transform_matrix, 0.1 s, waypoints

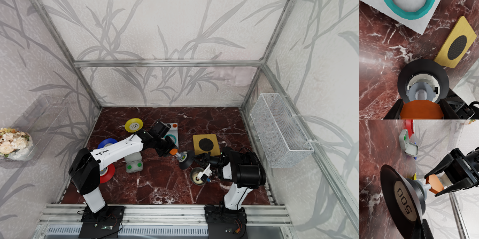R 261 -155 103, 25 97 -7, 4 7 100, 3. L 293 -40 131, 14 -52 -84, 52 -68 51, 43. Camera -107 -85 905, 63 1 -78, 1 -100 -1
right matrix: -0.968 0.042 0.249 0.261 0.251 0.066 0.966 -0.155 0.024 0.997 -0.075 0.103; gripper: 0.003
left matrix: 0.843 0.518 0.143 0.293 0.509 -0.684 -0.523 -0.040 -0.173 0.514 -0.840 0.131; gripper: 0.043

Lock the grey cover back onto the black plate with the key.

right matrix: -0.970 0.045 0.241 0.261 0.243 0.066 0.968 -0.155 0.028 0.997 -0.075 0.103; gripper: 0.000
left matrix: 0.843 0.517 0.153 0.294 0.511 -0.676 -0.530 -0.047 -0.171 0.525 -0.834 0.128; gripper: 0.000
